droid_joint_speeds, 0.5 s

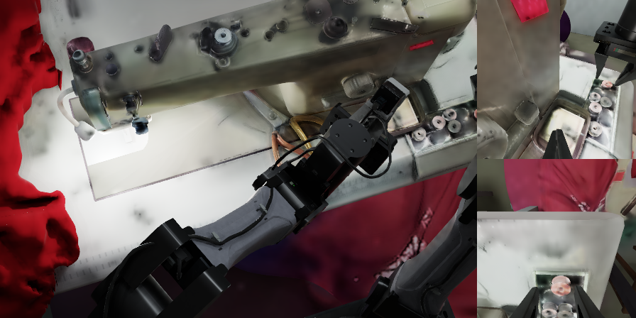R joints -48 114 80 -53 -2 42, 257 -522 28, 6 -1 -100, -100 0 -6, 38. L joints -66 139 96 24 -5 -3, 288 -351 72, 46 -81 -35, -87 -49 0, 0. Camera 19 -36 989, 27 -9 -96, -30 -95 0

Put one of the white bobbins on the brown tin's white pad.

[-0.01, 0.00, 0.00, 0.01, -0.01, -0.01, 0.60, 0.00, 0.01, 0.00, 0.01, 0.00, -0.01, 1.00]
